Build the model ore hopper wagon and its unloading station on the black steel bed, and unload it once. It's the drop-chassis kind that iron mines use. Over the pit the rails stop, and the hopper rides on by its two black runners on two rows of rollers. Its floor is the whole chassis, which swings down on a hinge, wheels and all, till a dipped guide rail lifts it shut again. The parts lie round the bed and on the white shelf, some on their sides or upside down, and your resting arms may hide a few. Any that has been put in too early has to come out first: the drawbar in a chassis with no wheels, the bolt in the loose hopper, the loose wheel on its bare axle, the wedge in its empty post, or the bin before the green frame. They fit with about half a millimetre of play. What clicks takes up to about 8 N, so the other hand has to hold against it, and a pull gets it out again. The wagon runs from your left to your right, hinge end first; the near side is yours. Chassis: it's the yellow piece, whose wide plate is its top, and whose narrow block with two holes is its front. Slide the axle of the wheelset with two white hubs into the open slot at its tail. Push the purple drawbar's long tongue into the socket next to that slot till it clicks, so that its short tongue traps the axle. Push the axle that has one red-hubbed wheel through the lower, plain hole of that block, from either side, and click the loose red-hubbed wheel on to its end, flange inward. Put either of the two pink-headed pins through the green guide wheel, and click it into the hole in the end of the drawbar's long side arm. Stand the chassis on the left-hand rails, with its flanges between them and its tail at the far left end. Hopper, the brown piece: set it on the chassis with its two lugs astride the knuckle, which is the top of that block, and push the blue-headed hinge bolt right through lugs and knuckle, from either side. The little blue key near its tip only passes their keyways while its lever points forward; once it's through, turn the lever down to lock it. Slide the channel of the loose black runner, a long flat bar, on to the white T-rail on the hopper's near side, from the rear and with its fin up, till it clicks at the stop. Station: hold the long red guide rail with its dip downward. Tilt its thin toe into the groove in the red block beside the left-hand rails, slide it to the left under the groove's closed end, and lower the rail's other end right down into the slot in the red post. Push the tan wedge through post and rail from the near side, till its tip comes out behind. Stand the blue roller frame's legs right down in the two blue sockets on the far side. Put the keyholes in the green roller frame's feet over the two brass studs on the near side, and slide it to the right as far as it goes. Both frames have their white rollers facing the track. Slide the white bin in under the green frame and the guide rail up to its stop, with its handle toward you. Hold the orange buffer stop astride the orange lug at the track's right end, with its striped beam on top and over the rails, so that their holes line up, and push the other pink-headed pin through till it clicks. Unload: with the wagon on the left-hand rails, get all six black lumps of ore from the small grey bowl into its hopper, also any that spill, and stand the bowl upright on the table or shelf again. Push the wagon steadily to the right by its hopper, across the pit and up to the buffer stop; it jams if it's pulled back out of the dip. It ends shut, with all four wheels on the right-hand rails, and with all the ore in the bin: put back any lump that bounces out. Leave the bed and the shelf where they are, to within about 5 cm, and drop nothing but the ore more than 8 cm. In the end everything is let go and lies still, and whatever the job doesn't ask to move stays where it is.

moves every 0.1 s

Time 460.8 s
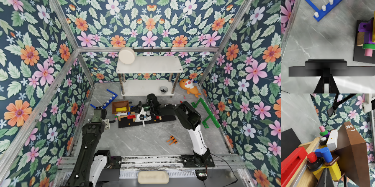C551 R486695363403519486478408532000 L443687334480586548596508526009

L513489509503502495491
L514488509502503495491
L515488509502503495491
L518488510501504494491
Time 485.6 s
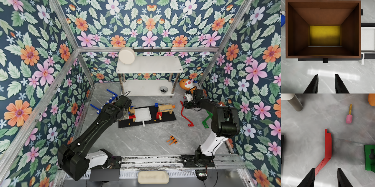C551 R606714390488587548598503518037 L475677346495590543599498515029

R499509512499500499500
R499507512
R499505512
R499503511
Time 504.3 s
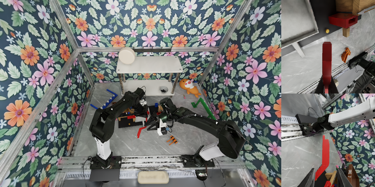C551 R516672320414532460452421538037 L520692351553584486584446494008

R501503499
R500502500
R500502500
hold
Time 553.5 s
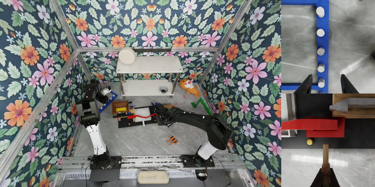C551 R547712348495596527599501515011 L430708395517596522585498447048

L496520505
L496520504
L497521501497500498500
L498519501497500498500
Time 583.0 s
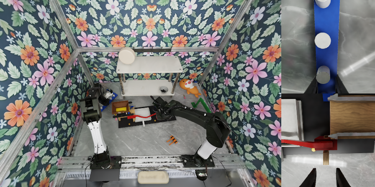C551 R546702355497596528599499513033 L430724399515597520585498447028

L500499502
hold
hold
hold
R512491502508501500485 L500487499
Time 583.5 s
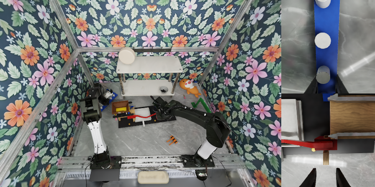C551 R546702355497596529599499513030 L430724399515597520585498447028

R523481503516503501485 L500473498
R539473503519502500491 L502461496507495498490
R548470506517500499500 L503455495514491497490
R548475508511499499500 L507462483513489495490
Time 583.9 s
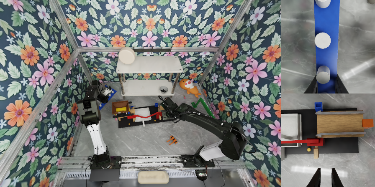C551 R556690355493589545599502512019 L431710398513595530587503450028

R548483507505498499500 L510473475510490494490
R537493502500496498500 L508488478506492494490
R537493499498495499500 L509490471504491494490
R540490498497494500500 L510486465505490494490
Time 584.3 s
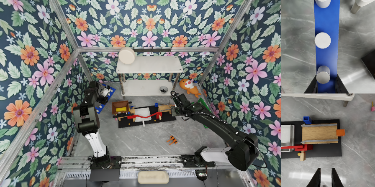C551 R569682358492585551599503511019 L434701389514591538591504458028

R543486498498495500500 L510484460504489494490
R539483497500494500500 L510481462505489494490
R529483497501493500500 L508486469504490495490
R528480499503493499500 L508493471503491495490
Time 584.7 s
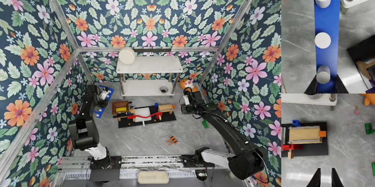C551 R584675359492584554599502511019 L438690377513588546595503468028

R529478500505493497500 L508496473502492495490
R531477501506494495500 L509496473502492495490
R521483501505494496500 L507500481501494496490
R513488503505492493500 L507499477501493496490
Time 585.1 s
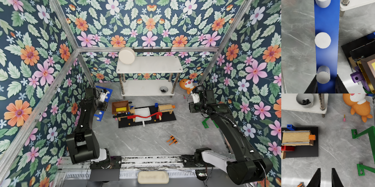C551 R594668359495580560599497513019 L440684369511584552597503475028

R508492505505490490500 L507498471500492495490
R507493507505491489500 L507500468499492496490
R502496507505490488500 L507495466500491496490
R496499508505489487500 L507495466500490497490
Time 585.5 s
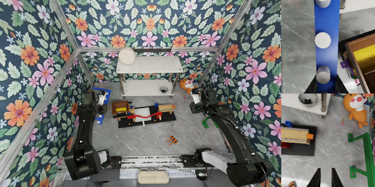C551 R595666359496578562597487522019 L443677359509581558599501483028

R493501509504489488500 L505500468498490497490
R488505508503488489500 L503499467498487498490
R487509507502487489500 L500499466498485498490
R487511507502488489500 L498501467498485499490
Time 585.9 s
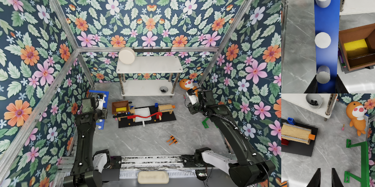C551 R591665359496577564591477534019 L446670348505577564600499493028

R486514506501486488500 L499496469499484499490
R485514505501485487500 L501493472500483500490
R487513505501487489500 L501496479500485500490
R484514504501486488500 L509495490500489499490
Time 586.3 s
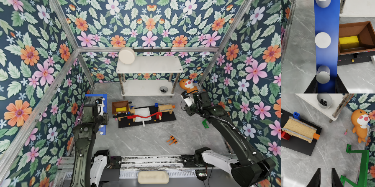C551 R586667358495576565582467546019 L450664337500574568600498503028

R482516504501484487500 L516494500500492497490
R481516503501484486500 L527496510498497495490
R483516503501485487500 L531499517497500494490
R486516504501487488500 L533502522495501494490
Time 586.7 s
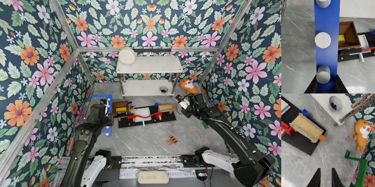C551 R580669357492576565569457558019 L461662336508574566600491498028

R491515505501491491500 L522504520496500496490
R489516504501490490500 L524507520495502496490
R486516503501489489500 L529509520493505497490
R485516502501488489500 L533509520493507497490
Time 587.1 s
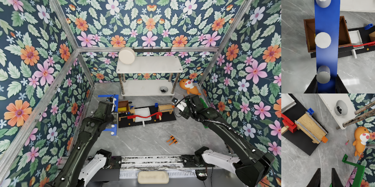C551 R576670356491575566557450565019 L469665338515579559599486494028

R483517501501486488500 L536509520493508496490
R482518500501485486500 L534514521492506496490
R479519498502482484500 L535513520492506495490
R478520497503481483500 L537511521492506494490
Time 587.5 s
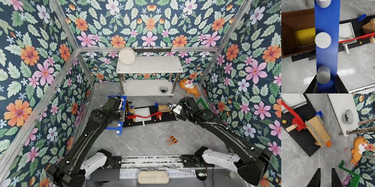C551 R570672354489575566538442572019 L479669341522585547597482487028

R479520496503481483500 L537511521492505494490
R480519496504481483500 L537513520491505494490
R480518496504482483500 L537515519491505495490
R480519495504482482500 L536516518491506495490
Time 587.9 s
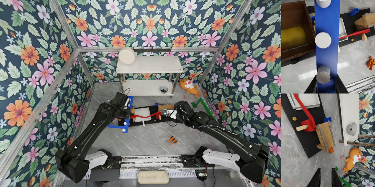C551 R563675350486574566513435575019 L489672344529588537595475484028

R480519494505482482500 L537516517490506495490
R481519493505481482500 L537517516490506494490
R483519492505481483500 L541519516488507494490
R483518492506482483500 L545521514486508493490
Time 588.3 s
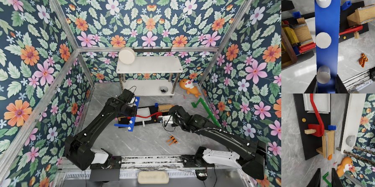C551 R556678346482572567488431571019 L499675348536590525593468481028

R482518491506482483500 L547523514484509494490
R482518490507482482500 L546525513483509494490
R482517491508482483500 L543526510482508495490
R483516491509482483500 L541527507481508495490
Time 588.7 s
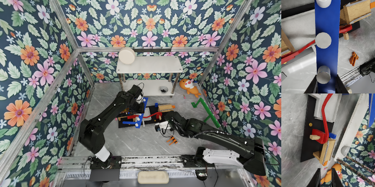C551 R550680341478570568464429561019 L512679353544589510589459479028

R478512493511484487500 L540529505481508496490
R472507496514485490500 L540530505480508497490
R464502501516489498500 L535531511485507499490
R459498506517494506500 L529531516490505501490
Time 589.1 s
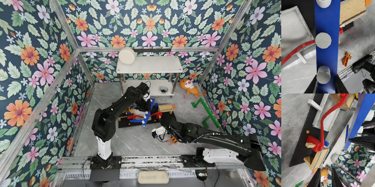C551 R541680338470563572450425544019 L524684358548588496586453479028

R470498508513498507500 L517526510493503501490
R474497512511501510500 L508521503494503502490
R475497514510503512500 L503518498495502502490
R474499514510504513500 L503517497495502501490
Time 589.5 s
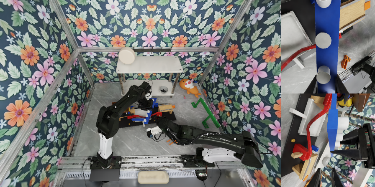C551 R532678340464551578458417536019 L527685360548588495585453478028

R475500513510505513500 L503519497495502502490
R482500510508505511500 L502519497495502502490
R490505507505504507500 L502518497495502502490
R495511504502503502500 L501513498496502501490
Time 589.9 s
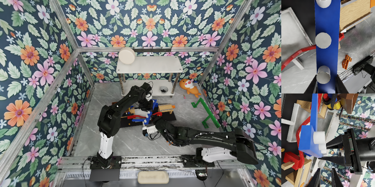C551 R527677342461543582466411531019 L527689360546588492586453479028

R498517502 L500506498
R499521501499501498500
R500521500499501497500
R500521500498501497500
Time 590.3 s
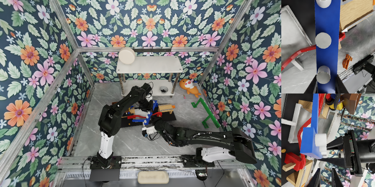C551 R526679342462544581465412531019 L528690360547588490585452479028

R499521499498501497500
R500520499498501497500
R501518500
R502516501
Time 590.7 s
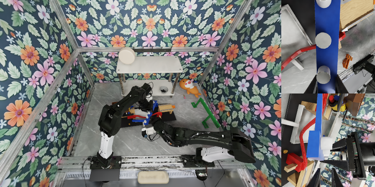C551 R526680342462545581463412531019 L527690359546588490585452479028

R502516501
R502515501
R502515501
R502513501
R501506501
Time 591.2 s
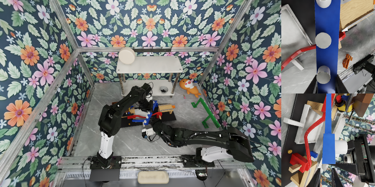C551 R526685341464547580461414533019 L527690359546588490585452479028

hold
R499498501
R500498501
hold
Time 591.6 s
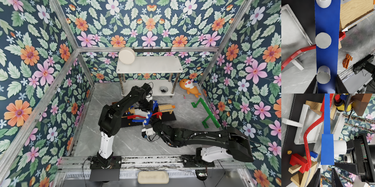C551 R526684342464546581462413533019 L527690359546588490585452479028

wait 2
R501501503
R501501506
R500502506
R499503506
R498503506500499500500
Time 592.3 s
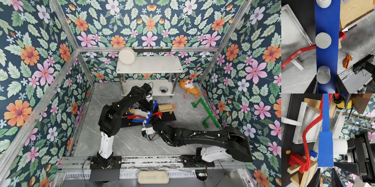C551 R527685343465546582464413533019 L527690359546588490585452479028

R497503505
R497503505
R497504505
R497504505
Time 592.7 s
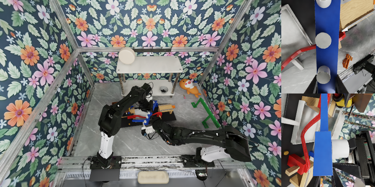C551 R526685345465545582465413533019 L527690359546588490585452479028

R497504505
R496504504499497499500
R496505504499497499500
R495504504499497499500
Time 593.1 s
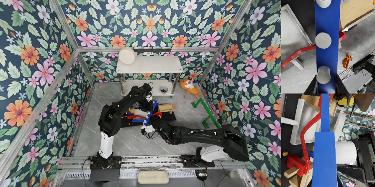C551 R526686347466546582464413534019 L527690359546588490585452479028

R494503504
R494502504
R494501505
R494501505
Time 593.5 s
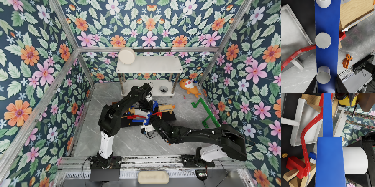C551 R526688348466546582464413534019 L527690359546588490585453479028

R494501506
R491501503500497500500
R489501500500497499500
R490500499499497499500
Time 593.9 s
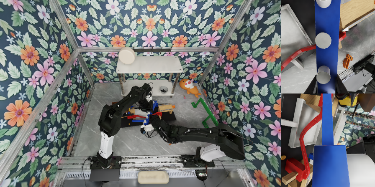C551 R525689349466546582465413534019 L527690359546588489586453479028

R492499499499497499500
R494498499499497499500
R494497499499497499500
R494498499499497499500
R494498499499497499500
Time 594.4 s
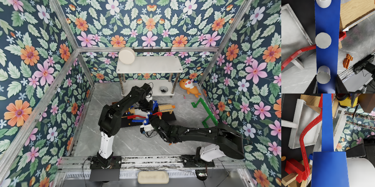C551 R524689349465546582464413534019 L527690359546588489586453479028

R495497499
R496498499
R498498499
hold
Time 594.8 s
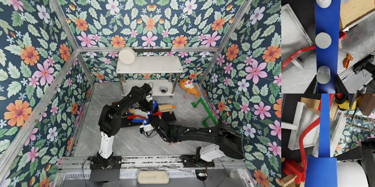C551 R523689349464547581463413534019 L527690359546588489586453479028

hold
hold
hold
hold
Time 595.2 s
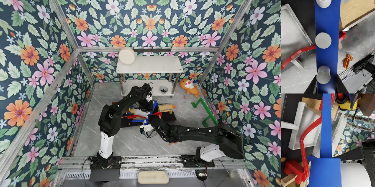C551 R523689349464547581462414534019 L527690359546588489586453479028

R500499500501500501481
R500499500501500501481
R500500500500500500490
R500500500500500500490
R500500500500500500490
hold
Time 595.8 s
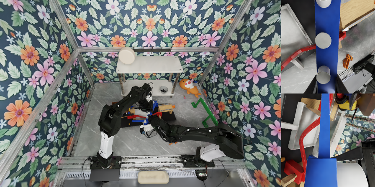C551 R523688349464547581463414534011 L527690359546588489585453479028

L498500497499500501522
L495501493497501502522
L487493490495501504517
L479486489494501505500
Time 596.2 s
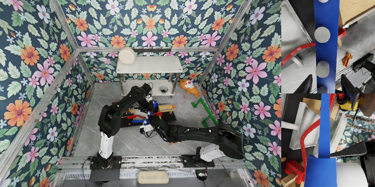C551 R523689349464548580462414534011 L526689357545588487586453480048

R500498501 L483476501499500502500
R500498501 L488471514505499498500
R500498501 L493479514505499498500
R500498501 L495491507503501500500
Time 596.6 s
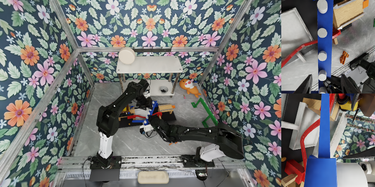C551 R523689349464548580462414534011 L524680360548587491585451480049

R500498501 L497501501
R500498501 L497504500
R500498501 L498504501
R500498501 L498504502
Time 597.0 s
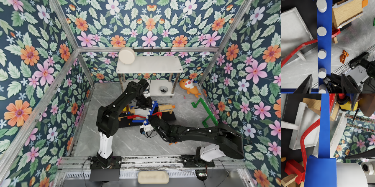C551 R523689349464548580462414534011 L523680360547588490585452479049

R500498501 L498505502
L498505502
L499506502
L499506502
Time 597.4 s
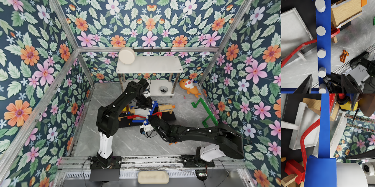C551 R523689349464548580462414534011 L523679360547588490585452478049

L499506502
L499506502
L499506502
L499504502
L499502501
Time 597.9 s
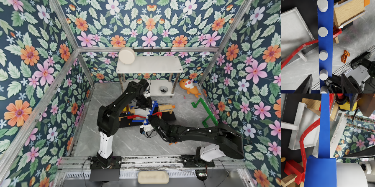C551 R523689349464547580462414534011 L523681360546588490585453478049

hold
hold
hold
R500501499 L495491503506502495469
R500502498500499499490 L490484507513504491469
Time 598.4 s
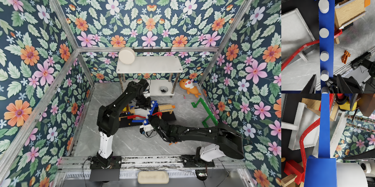C551 R523689349464547580462414534011 L522681361546588491585453477027

R509503499497498496490 L485477508518506489483
R517503499494496493490 L484467506522507486500
R526497499493495492490 L487461505526509485500
R533490499493495492490 L489463504527510485500
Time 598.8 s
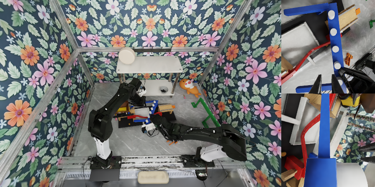C551 R528687350464550579460416535011 L514675363554584505580451465019

R537488495493494492490 L490466503527511486500
R539490491492493492490 L490468504527511487500
R540492487491493492490 L491470503526510489500
R541494485491493493490 L492471501525510490500
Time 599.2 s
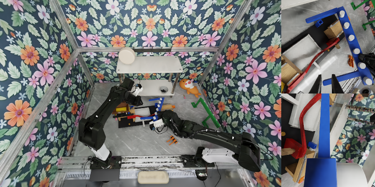C551 R540678351464552577458417537011 L509668364561577519574454450019

R536497483491493493490 L495474500523509491500
R534494484492495497490 L495476499522509492500
R532491485493497501490 L495476499521508493500
R532486486494499504490 L495476498521508493500
